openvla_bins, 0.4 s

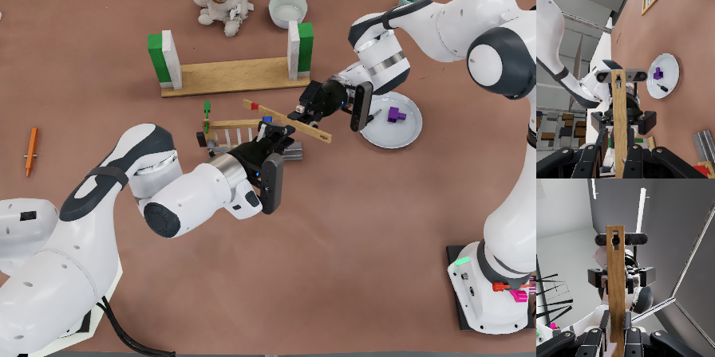R 57 -127 1090, -61 45 -65, 5 -80 -60, 17. L 41 -88 1036, 62 -45 64, -5 79 61, 23. Camera 1232, -1 -41 -91

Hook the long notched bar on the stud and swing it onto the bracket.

128 128 128 128 128 128 1 139 120 139 124 127 128 91
